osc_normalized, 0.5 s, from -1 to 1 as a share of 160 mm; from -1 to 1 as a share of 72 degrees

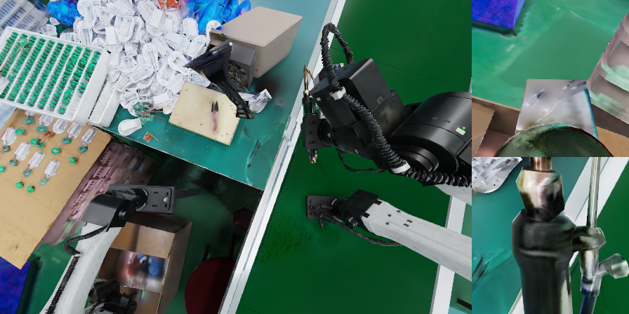R 202 -165 161, 42 7 -90, 17 -99 0, 32. L -387 539 -196, 5 93 -38, 98 3 21, 56. Camera 51 0 552, 17 3 -99, 5 -100 -2

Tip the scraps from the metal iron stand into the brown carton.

[0.000, 0.000, 0.000, 0.000, 0.000, 0.000, 1.00, -0.033, -0.012, -0.131, 0.004, -0.029, -0.003, 0.68]
